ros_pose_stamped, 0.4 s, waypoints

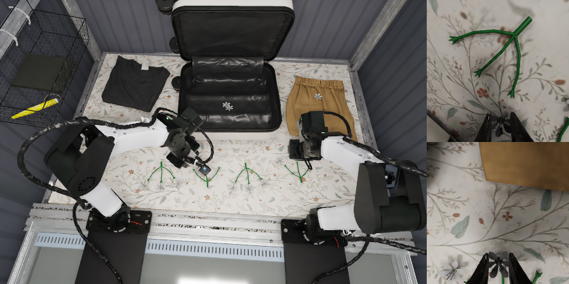R 272 -277 31, 34 0 -94, 0 -100 0, 22. L 213 97 35, 2 -24 -97, -77 61 -17, 21. Camera -144 1 862, 47 2 -88, 6 -100 0
right_pose: {position: {x: 0.2716, y: -0.2773, z: 0.0313}, orientation: {x: 0.985, y: 0.002, z: 0.171, w: 0.001}}
right_gripper: {position: 0.0221}
left_pose: {position: {x: 0.2131, y: 0.0975, z: 0.0347}, orientation: {x: 0.427, y: -0.897, z: 0.113, w: 0.040}}
left_gripper: {position: 0.0214}

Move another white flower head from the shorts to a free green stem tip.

right_pose: {position: {x: 0.2708, y: -0.2795, z: 0.0170}, orientation: {x: 0.986, y: 0.004, z: 0.164, w: -0.001}}
right_gripper: {position: 0.0183}
left_pose: {position: {x: 0.2101, y: 0.0988, z: 0.0199}, orientation: {x: 0.435, y: -0.893, z: 0.110, w: 0.042}}
left_gripper: {position: 0.0180}
